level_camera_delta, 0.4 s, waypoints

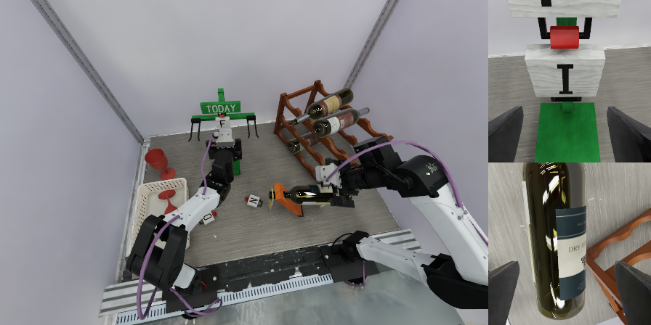R 278 561 263, -51 82 24, 2 -26 96, 87. L -80 600 475, -7 8 99, 100 2 7, 74. Camera 824, 0 84 54, 100 1 0

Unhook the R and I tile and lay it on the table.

R500500500500500500501 L500475510509500497499
